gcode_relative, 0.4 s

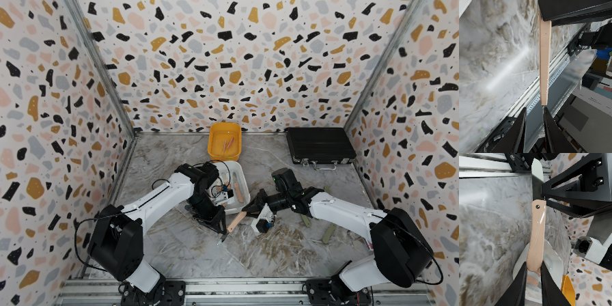R 229 -7 133, -1 83 -55, 45 50 74, 21. L 155 85 148, -39 -48 -79, -43 -66 61, 26. Camera -126 67 871, 65 -1 -76, -1 -100 1

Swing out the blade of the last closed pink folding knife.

T1 G91 G1 X-0.2 Y0.4 Z0.0 A-0.2 B0.4 C-0.4 S0.0
T2 G91 G1 X17.7 Y22.0 Z22.4 A0.5 B-1.8 C1.1 S26.0
